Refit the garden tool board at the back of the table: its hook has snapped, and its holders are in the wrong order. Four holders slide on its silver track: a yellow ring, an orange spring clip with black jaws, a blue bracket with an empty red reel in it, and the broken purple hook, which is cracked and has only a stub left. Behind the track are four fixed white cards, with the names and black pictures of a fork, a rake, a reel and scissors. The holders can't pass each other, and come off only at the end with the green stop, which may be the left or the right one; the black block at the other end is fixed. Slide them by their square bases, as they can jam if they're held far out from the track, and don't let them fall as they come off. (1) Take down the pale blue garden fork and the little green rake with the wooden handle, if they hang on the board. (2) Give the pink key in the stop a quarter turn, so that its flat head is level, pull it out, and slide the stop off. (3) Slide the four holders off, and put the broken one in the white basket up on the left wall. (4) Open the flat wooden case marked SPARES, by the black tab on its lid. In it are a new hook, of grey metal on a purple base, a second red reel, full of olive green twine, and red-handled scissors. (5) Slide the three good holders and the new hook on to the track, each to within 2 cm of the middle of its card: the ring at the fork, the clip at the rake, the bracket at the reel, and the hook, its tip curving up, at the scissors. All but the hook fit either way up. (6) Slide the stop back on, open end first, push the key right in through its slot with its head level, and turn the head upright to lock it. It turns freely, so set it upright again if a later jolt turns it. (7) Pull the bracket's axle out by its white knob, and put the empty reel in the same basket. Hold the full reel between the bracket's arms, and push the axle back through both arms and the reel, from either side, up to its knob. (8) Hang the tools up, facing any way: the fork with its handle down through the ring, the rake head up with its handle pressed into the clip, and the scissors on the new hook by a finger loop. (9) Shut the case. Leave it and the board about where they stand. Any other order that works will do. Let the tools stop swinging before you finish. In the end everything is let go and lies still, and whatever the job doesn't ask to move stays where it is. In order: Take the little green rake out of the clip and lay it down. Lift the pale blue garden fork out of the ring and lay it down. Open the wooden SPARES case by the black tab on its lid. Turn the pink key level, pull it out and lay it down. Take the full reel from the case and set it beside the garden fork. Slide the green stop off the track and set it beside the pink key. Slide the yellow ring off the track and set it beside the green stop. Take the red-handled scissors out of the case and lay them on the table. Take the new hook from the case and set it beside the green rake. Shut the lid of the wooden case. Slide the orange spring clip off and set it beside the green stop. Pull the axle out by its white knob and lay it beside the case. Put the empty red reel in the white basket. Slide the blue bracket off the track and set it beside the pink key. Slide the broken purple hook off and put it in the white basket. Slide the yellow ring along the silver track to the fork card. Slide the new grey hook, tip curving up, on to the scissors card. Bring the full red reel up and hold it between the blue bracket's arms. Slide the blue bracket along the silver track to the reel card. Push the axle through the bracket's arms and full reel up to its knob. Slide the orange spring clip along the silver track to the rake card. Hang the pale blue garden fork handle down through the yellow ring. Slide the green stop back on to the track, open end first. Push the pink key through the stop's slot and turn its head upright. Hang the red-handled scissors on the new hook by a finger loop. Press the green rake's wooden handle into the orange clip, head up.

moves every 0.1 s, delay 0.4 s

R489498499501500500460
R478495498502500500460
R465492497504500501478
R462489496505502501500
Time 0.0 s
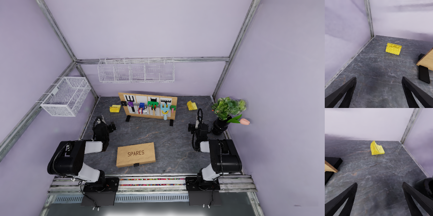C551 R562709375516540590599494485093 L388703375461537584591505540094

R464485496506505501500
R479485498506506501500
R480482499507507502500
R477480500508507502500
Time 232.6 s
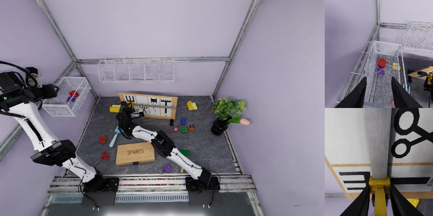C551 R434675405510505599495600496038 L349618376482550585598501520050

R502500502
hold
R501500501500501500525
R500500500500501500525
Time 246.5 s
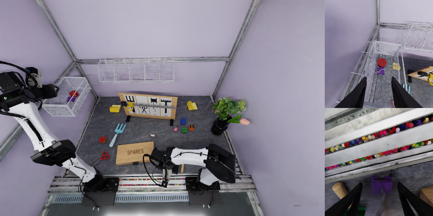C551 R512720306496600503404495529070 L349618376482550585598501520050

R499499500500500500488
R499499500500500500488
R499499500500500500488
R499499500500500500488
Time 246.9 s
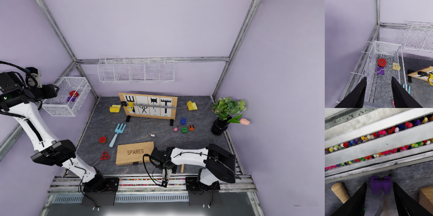C551 R512720306496600503404495529051 L349618376482550585598501520050

R499499500500500500488
R499499500500500500494
R499499500500500500494
R499499500500500500494
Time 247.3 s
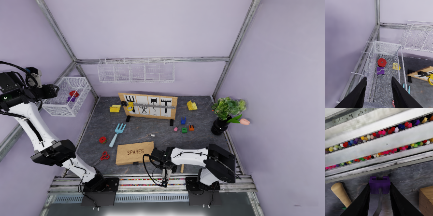C551 R512720306496600503404495529038 L349618376482550585598501520050

R499499500500500500504
hold
hold
hold
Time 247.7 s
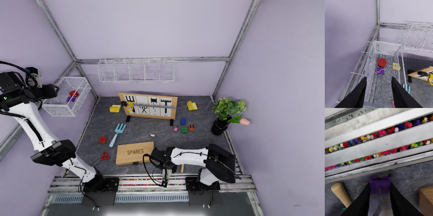C551 R512720306495600504404495529037 L349618376482550585598501520050

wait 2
R501489500
R501477500
R501465502500503502500
R503457504500507504500
R507467508500513507500
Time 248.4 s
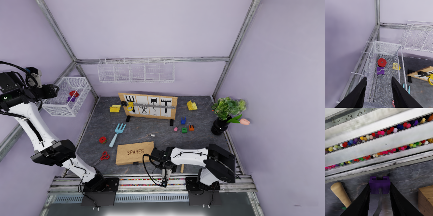C551 R512720306496600503404495529038 L349618376482550585598501520050

R510480511500519508500
R511491513499523509500
R509496513499524510500
R506498513499525512500
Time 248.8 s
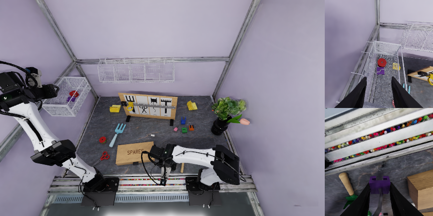C551 R510710307492600505405491530038 L349618376482550585598501520050

R503497515500525514500
R500496516501525515500
R499495517502525516500
R498495517502525516500
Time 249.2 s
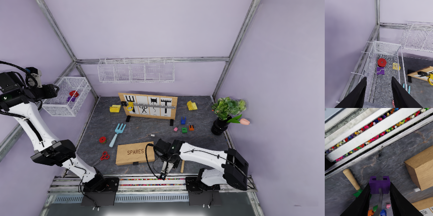C551 R514705311485599508415483550038 L349618376482550585598501520050

R498495518502525516500
R497494520502526517500
R497494520502526517500
R497493520502526517500
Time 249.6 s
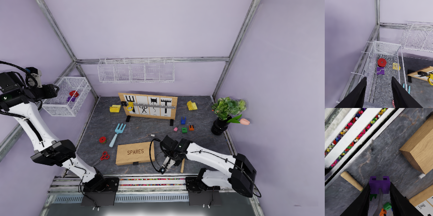C551 R517705313477596514432474568038 L349618376482550585598501520050

R497492521502525517500
R497492522503526517500
R497492522503526518500
R497492522503526518500
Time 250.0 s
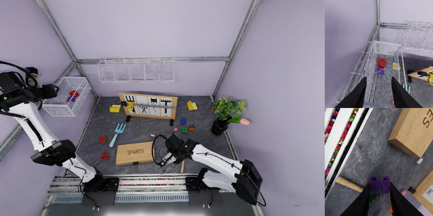C551 R519704317470593522455466582038 L349618376482550585598501520050

R498490524504526518500
R498490525504527518500
R498489526505527518500
R499489527505527517500
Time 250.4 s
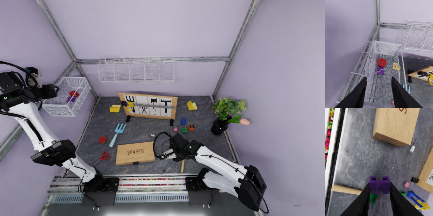C551 R520704320465588531481461590038 L349618376482550585598501520050

R500488528506528517500
R501487529506528518500
R501486529506528518500
R502485529506528519500
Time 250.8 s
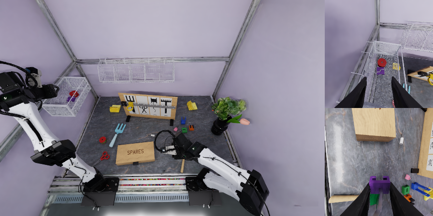C551 R520703323463584540508460591038 L349618376482550585598501520050

R501485529507527520500
R502485529507527521500
R502484529507526521500
R502482530507525522500
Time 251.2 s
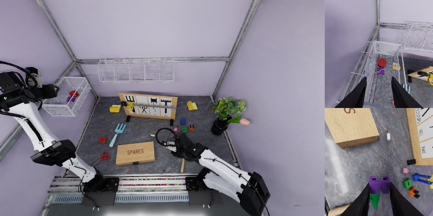C551 R519702327464579550534461586038 L349618376482550585598501520050

R502481530507525523500
R503481529507524524500
R502481529508523525500
R503481528508522525500
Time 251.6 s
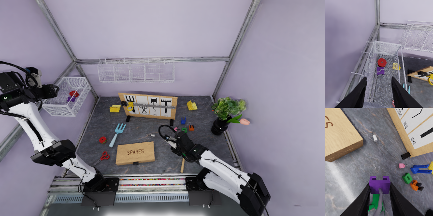C551 R519702331467574558558467575038 L349618376482550585598501520050

R502480528509521526500
R502478529509520527500
R503477529509520528500
R503477529509519529500
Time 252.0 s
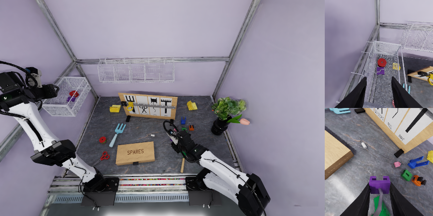C551 R519701336468568566577478560038 L349618376482550585598501520050

R502477527509518529500
R501477526510516530500
R501475526511515531500
R502474526511515531500
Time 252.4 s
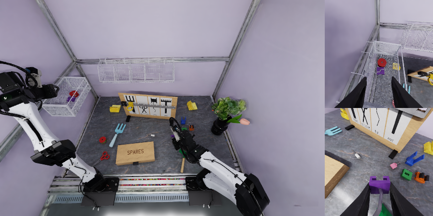C551 R518700341469562572589492546038 L349618376482550585598501520050

R502471526511515532500
R502469525512515532500
R503469524512515532500
R504470523513515532500
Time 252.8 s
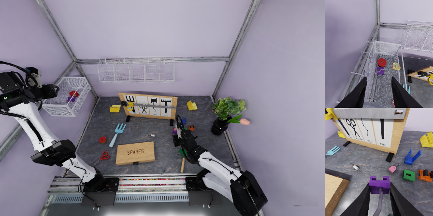C551 R518699347469553579595514528038 L349618376482550585598501520050

R506469524513516531500
R508468524513517531500
R510465524513518532500
R512465523514518532500
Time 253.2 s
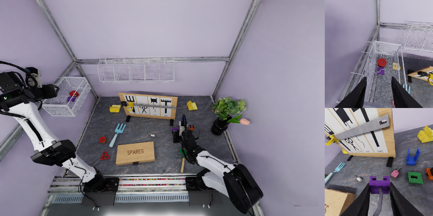C551 R516697353468544584592536516038 L349618376482550585598501520050

R513466521513518532500
R514466520513518531500
R514466520513518532500
R513466519513517530500
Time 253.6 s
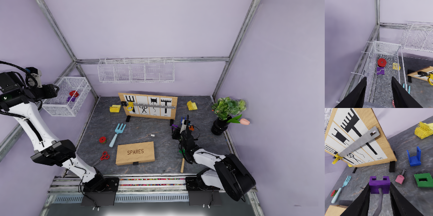C551 R515695359471536589584554506038 L349618376482550585598501520050

R512465518513516528500
R511462516514514525500
R508464512514511520500
R507468510512509518500
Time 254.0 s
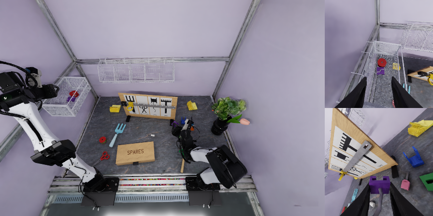C551 R516693366479527594567574494038 L349618376482550585598501520050

R507470509511509517500
R508471511511510518500
R507473510511509517500
R506476507510507514500
